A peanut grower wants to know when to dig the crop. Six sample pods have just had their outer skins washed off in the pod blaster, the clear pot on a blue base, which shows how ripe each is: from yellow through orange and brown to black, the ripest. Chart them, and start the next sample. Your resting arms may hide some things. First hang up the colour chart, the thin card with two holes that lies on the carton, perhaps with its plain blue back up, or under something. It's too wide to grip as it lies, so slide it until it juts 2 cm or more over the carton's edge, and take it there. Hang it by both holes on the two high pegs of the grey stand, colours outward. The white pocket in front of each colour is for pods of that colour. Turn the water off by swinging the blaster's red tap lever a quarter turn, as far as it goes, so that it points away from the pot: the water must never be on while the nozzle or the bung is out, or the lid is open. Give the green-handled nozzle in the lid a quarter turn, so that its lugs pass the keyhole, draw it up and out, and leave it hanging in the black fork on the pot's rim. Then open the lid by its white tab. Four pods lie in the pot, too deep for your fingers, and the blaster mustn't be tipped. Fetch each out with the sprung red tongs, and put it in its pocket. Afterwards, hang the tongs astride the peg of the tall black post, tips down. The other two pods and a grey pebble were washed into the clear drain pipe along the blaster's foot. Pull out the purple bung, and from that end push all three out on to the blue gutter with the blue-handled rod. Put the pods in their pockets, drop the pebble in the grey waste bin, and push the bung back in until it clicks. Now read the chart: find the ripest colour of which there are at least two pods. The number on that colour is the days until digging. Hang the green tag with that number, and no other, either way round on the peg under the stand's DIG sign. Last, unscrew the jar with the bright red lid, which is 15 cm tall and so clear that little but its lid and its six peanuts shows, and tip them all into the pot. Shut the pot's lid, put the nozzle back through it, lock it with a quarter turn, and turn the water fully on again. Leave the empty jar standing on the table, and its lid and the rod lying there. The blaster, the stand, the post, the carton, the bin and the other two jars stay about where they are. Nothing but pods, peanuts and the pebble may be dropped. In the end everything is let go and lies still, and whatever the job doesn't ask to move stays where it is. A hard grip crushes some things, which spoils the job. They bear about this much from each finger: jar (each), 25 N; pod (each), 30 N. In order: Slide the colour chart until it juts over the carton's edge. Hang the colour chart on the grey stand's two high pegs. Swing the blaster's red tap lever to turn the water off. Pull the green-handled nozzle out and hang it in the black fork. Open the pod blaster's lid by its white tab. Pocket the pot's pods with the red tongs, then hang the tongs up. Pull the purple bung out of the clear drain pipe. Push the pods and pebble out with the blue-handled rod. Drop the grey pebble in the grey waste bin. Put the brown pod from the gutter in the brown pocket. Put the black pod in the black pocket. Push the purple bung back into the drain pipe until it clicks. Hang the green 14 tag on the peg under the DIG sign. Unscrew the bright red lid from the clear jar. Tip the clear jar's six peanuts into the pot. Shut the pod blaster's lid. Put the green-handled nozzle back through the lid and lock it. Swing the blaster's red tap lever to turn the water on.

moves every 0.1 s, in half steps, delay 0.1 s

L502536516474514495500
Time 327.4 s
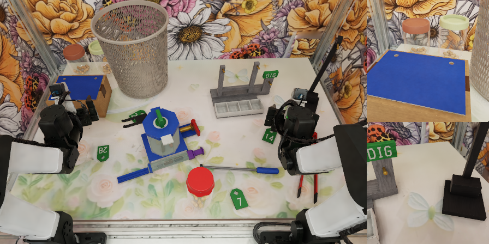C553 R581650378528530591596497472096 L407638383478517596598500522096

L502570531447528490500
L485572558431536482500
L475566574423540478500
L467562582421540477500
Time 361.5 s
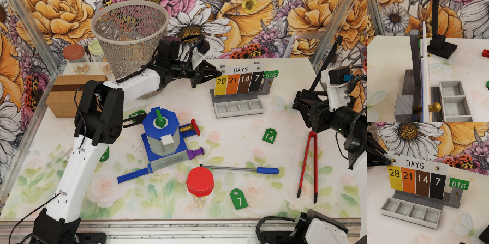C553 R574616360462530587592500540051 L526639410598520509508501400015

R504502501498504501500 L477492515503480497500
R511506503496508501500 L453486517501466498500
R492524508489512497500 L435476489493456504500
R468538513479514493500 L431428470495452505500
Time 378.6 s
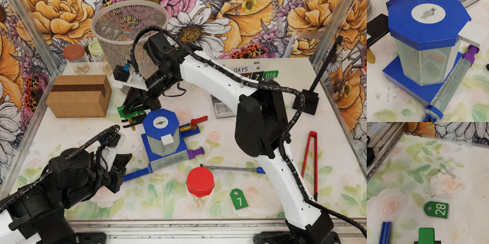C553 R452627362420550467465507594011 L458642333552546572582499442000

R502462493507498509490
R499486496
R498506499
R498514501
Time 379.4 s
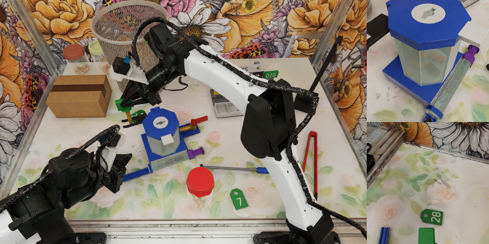C553 R453620361418548469465501594011 L458642333552546572582499442000

R499510502
R499512502
R499512502
R499512502
R496516507500500500490
R493520510502500501490
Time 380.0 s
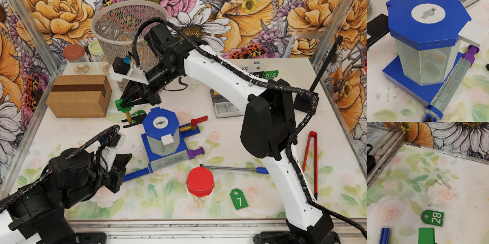C553 R453620361418547468464501593011 L458642333552546572582499442000

R493528510
R494534510505502503490
R496546507
R498550507505502503490
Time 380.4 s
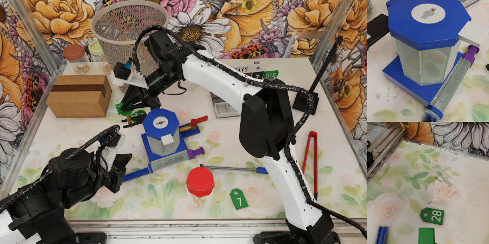C553 R452626362418547467464502593011 L458642333552546572582499442000

R498532507507502504490
R498518507507502504490
R497510505507502504490
R501510502505502503490
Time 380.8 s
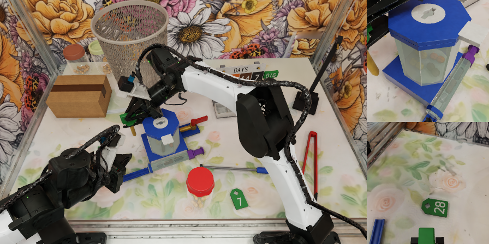C553 R452636362419548467464503593011 L458642333552546572582499442000

R502504501
R506506500503504495490
R506506500502504491490
R506506500502506491490
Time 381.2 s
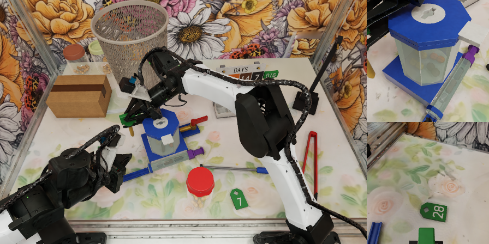C553 R451636362417545466462501593011 L458642333552546572582499442000

R506506500502506491490
R506506500502506491490
R506506500502506491520
R506506500502504491521
R506506500500504492517
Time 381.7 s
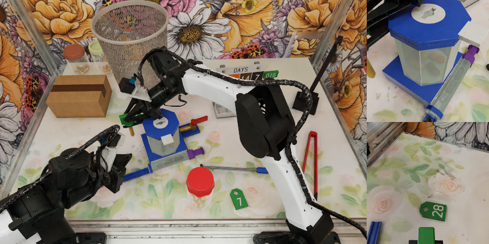C553 R452637362418546467463501593022 L458642333552546572582499442000

R502492499
R500488500
R500488500
R500488500
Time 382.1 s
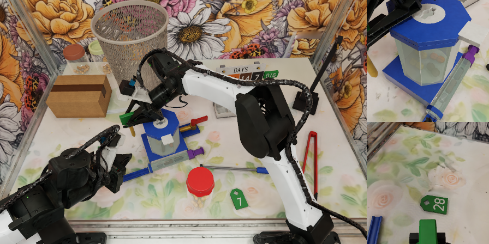C553 R452638362419549468465503593030 L458642333552546572582499442000

R498490501
R501492498
R503494495498498501500
R518474499498498499500
